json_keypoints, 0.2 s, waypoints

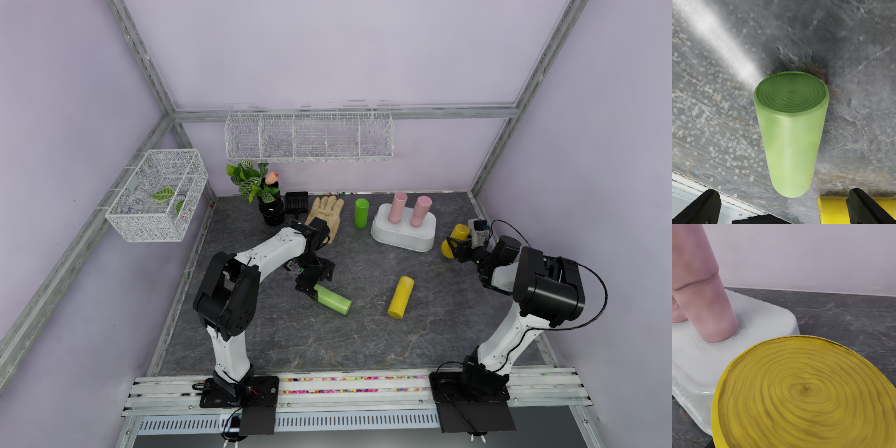R 440 -376 93, 89 36 -29, 34 -93 -12, 48. L 263 90 83, -19 -26 -95, 86 -51 -3, 74. Camera -118 53 870, 63 -1 -78, -2 -100 0
{"right": {"points": [333.9, -418.9, 128.0, 428.9, -344.1, 97.1, 451.8, -408.1, 88.7]}, "left": {"points": [285.3, 121.1, 196.8, 303.4, 66.1, 81.6, 222.7, 114.2, 84.3]}}

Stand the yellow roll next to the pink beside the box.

{"right": {"points": [340.4, -419.6, 115.6, 445.0, -363.1, 94.0, 455.1, -388.6, 93.6]}, "left": {"points": [284.7, 121.3, 205.2, 305.6, 65.9, 90.9, 225.3, 113.6, 91.3]}}
